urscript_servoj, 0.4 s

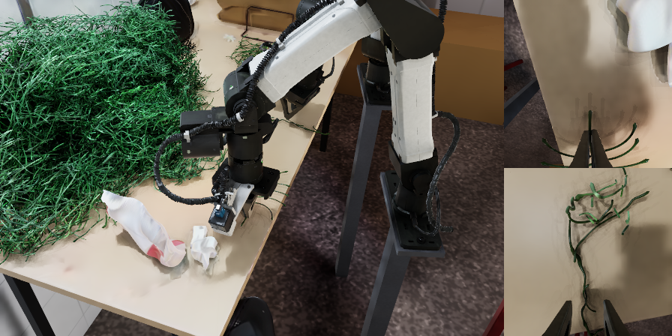R joints 49 98 60 -50 15 78, 225 -37 39, 22 -14 -97, -50 -87 1, 30. L joints 9 104 66 -53 0 -62, 305 278 27, -2 -1 -100, 94 -33 -1, 3. Camera 258 886 646, 5 -76 -65, -100 -6 0
servoj([0.8569, 1.7031, 1.0404, -0.8715, 0.2615, 1.3699]) # right
rq_move(174) # right
servoj([0.1550, 1.8123, 1.1476, -0.9219, 0.0043, -1.0770]) # left
rq_move(248) # left

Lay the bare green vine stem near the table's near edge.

servoj([0.8621, 1.7499, 0.9775, -0.7497, 0.2582, 1.3780]) # right
rq_move(255) # left
